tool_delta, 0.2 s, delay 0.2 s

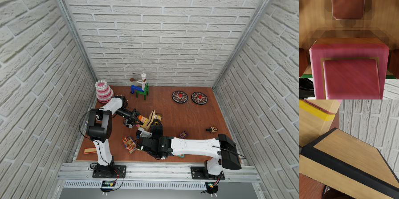R 51 672 340, 4 30 95, -7 -95 30, 51. L -38 728 386, 90 32 -31, 24 24 94, 31. Camera 889, 1 79 62, 100 -1 0

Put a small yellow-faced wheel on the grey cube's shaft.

R484497518495494497459 L503476507509507503469
